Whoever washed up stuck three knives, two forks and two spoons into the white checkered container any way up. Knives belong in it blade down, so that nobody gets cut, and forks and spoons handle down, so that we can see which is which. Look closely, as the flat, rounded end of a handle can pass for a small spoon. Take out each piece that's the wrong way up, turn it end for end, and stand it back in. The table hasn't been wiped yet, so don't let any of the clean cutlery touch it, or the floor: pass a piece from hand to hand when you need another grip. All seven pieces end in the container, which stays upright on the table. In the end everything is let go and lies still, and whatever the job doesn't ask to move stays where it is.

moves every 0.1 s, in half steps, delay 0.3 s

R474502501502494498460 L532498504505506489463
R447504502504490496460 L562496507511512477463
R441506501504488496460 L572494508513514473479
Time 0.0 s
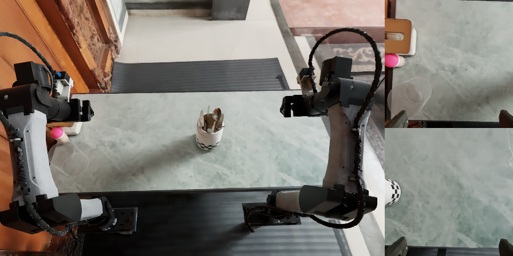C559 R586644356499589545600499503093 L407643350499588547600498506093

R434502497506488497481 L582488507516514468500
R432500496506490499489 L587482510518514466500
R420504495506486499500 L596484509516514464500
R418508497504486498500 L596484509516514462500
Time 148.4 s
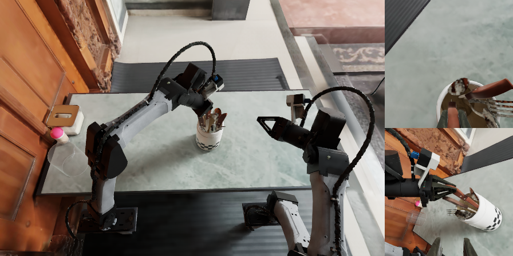C559 R554641344434533567565570529024 L519665374556577532554495416012

R498508496 L493536509486486513490
R498508496 L493522507491488511490
R498508498 L500508502495494506490
R498506498 L506502499498498500490
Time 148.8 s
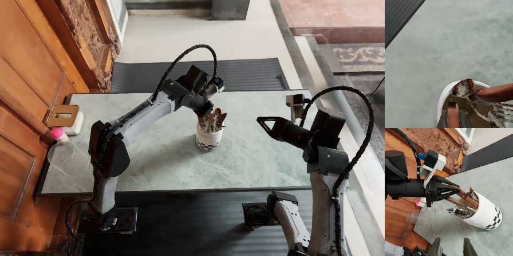C559 R554641344434534567565571528024 L519670375552579531556495417012

R500506498 L506502499
R500506498 L506504499
R498506498 L506504499
R498506496 L506504499
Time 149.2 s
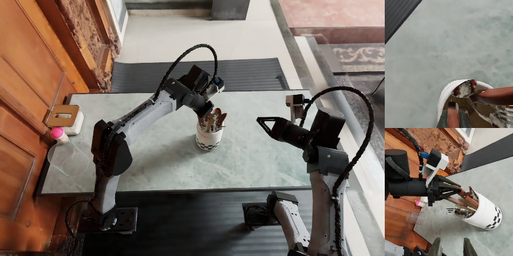C559 R554641344434534567565571528024 L519671375551580530557494418012

R498506496 L504504498
R498506496 L504504496
R498506496 L506504497
R498506496 L506504497
R498506498 L504504498
R500504498 L504504498
R500504498 L506504497
L506504497
L506504497
L504504498
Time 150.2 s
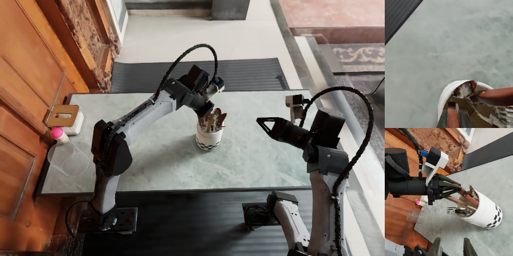C559 R553642344433534566564571528024 L519671375551580530557494418012

L504504498498498502514
L504504498498498502513
L504504500498498502511
L502504500
L502504500
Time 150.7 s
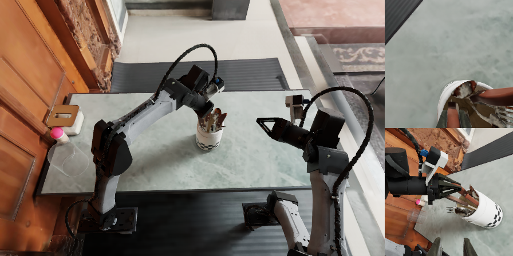C559 R553642344433534566564571528024 L519671375551580530557494418018

L502504500
L494480497
L487454494494500501500
L474426477505492494500
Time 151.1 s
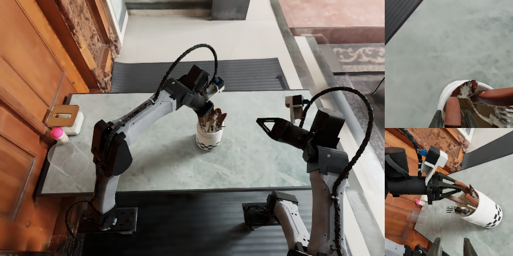C559 R553642344433535566564571528024 L519671375551580530557494418024

L463418456515486490500
L445444433515486492500
L443436433517486490500
L451436438520488486500
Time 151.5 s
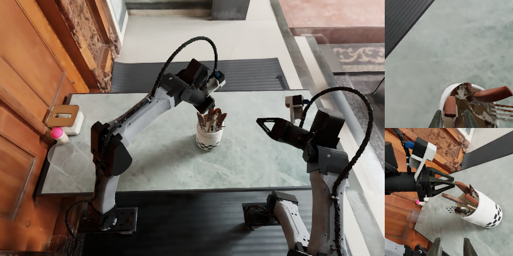C559 R553642344433535566564571528024 L518663374553578532557494418024

L468458464515490492500
L464478462511490495532
L463482458508490497532
L450488442506490499518
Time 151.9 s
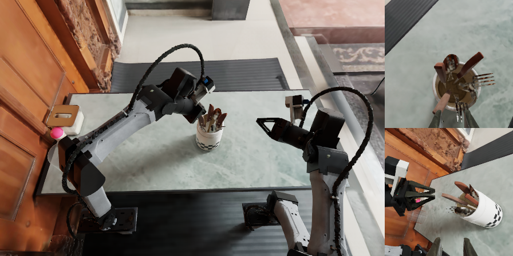C559 R553642344433535566564571528024 L509655362556574538560496420024

L461478455506492497500
L464480464506492497500
L469492472502492500500
L467508468500494504500
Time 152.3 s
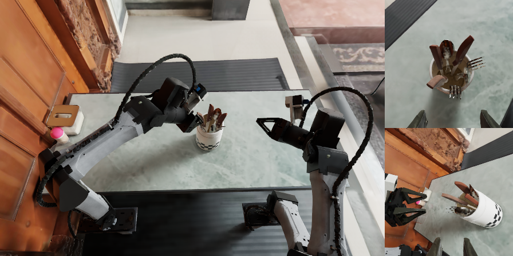C559 R553642344433535566564571528024 L504654354556572541561497421056

L469506470499494506500
L469506472499494506500
L472506477497494506500
L472508479497494506500
